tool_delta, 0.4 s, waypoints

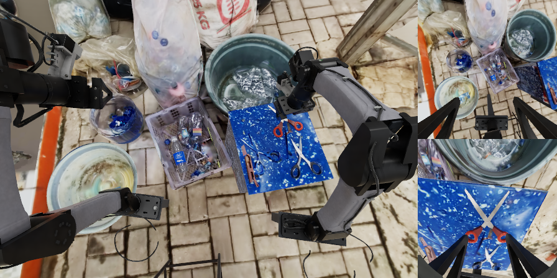R 251 662 302, 0 100 -1, 96 1 29, 67. L -325 416 258, 7 89 46, 99 -3 -10, 92. Camera 713, -5 95 30, 100 6 0

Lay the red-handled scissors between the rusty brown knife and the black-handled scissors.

R498500544500500500500 L500500500
